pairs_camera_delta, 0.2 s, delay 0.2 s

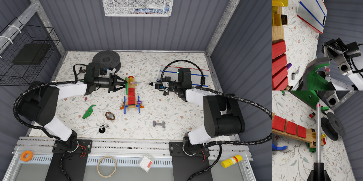R 98 -36 846, -85 -14 51, 8 -99 -14, 13. L -65 -36 829, 95 6 29, 26 -63 -73, 32. Camera 818, -1 -56 -83

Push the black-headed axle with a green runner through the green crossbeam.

R: position x=+1 y=+2 z=-3 rotation rx=+0.5 ry=-0.5 rz=-0.4 grip=-13 | L: position x=+6 y=-11 z=-11 rotation rx=+3.8 ry=+2.6 rz=-0.4 grip=-32
